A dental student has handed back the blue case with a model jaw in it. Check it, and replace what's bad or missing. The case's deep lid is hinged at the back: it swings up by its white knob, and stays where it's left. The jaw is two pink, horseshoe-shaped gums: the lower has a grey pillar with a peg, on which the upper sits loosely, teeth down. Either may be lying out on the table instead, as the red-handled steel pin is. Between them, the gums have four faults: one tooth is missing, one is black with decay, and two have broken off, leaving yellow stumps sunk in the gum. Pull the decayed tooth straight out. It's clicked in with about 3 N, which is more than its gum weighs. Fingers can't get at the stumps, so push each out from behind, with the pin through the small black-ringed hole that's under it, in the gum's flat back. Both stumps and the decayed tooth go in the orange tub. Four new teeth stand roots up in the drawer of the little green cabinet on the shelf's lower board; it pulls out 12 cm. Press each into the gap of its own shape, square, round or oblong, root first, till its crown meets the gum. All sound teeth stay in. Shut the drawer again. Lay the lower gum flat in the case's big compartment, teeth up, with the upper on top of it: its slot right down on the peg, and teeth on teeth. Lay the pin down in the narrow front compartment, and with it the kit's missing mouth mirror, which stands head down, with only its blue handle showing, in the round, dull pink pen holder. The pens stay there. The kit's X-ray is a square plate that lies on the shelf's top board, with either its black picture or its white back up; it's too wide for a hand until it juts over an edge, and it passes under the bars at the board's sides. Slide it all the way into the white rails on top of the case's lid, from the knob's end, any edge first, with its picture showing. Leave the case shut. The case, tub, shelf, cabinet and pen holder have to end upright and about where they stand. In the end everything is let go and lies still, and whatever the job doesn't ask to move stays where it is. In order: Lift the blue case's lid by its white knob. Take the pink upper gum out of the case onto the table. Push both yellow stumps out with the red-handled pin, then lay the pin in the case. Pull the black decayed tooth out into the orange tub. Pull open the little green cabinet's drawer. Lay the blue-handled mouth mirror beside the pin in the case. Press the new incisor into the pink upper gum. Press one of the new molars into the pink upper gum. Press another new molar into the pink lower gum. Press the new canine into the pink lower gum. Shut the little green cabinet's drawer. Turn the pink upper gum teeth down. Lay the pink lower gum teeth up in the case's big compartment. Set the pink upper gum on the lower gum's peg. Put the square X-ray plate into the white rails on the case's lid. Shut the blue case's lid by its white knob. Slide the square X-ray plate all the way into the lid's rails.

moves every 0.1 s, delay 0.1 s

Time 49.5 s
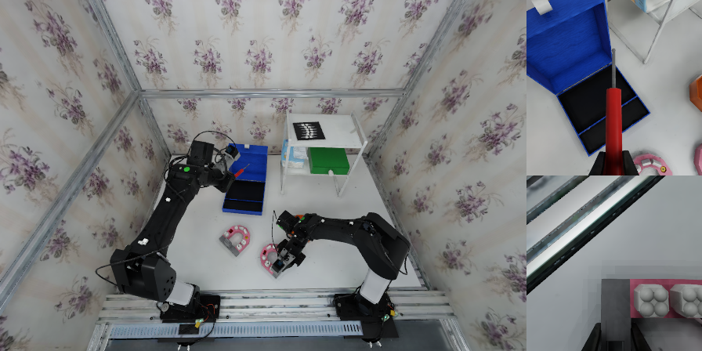C550 R524716310461584461428499570021 L477654375542573554579499439012

R504503498499501498490
R503503498
R503503499
R503503499
R503503499
R503503498
R502503498
R503503499
R503503499
R503503499
R502503498
R502505498
R503507499
R503507499499501498523
R503506499499501498523
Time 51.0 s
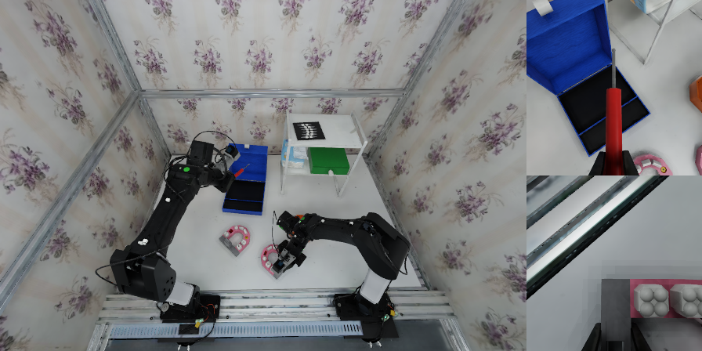C550 R524716310461584461428499570023 L477654375542573554579499439012

R502506499499501498519
R499505503
R499505504
R499504504
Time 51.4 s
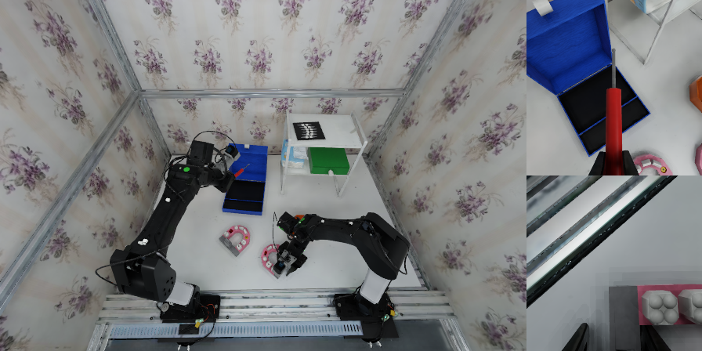C550 R526716308464583459428503569042 L477654375542573554579499439012

R499488504
R498471503
R494455505502504498500
R486441510505507498500
R465436520510520494500
R449440525512531488500
